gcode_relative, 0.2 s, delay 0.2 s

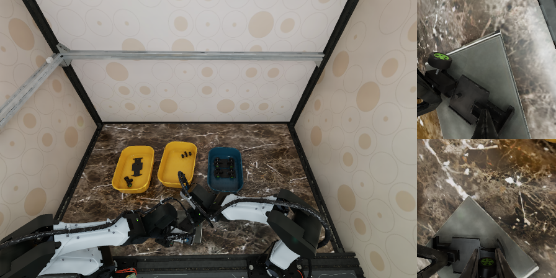R 184 10 31, 17 47 -87, 66 -71 -26, 20. L 126 53 21, 19 -49 -85, -89 28 -36, 0. Camera -116 -44 866, 65 -2 -76, -2 -100 2

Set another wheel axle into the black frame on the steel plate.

T1 G91 G1 X0.8 Y1.4 Z-3.3 A0.4 B0.2 C0.5 S15.5
T2 G91 G1 X-0.8 Y0.5 Z-2.1
